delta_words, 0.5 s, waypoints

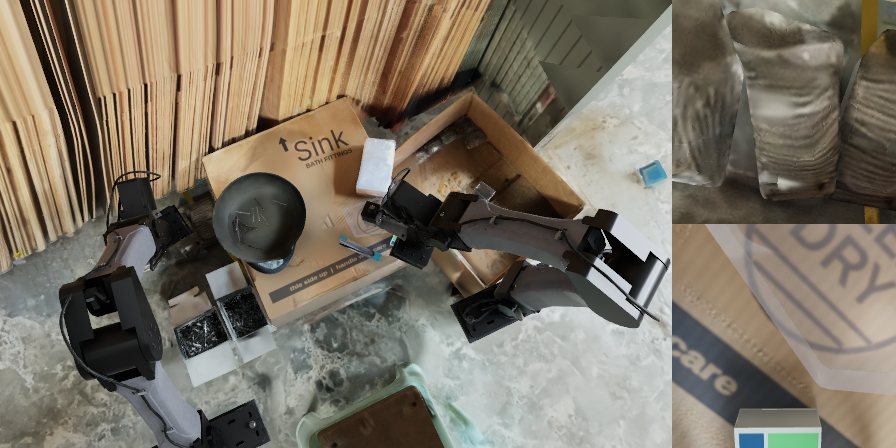R 137 1032 234, -18 98 8, 40 0 92, 60. L -358 1101 267, -10 96 25, 82 -6 57, 59. Camera 1243, 0 97 25, 100 0 0

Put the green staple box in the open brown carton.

R near 1 close 43 L close 1
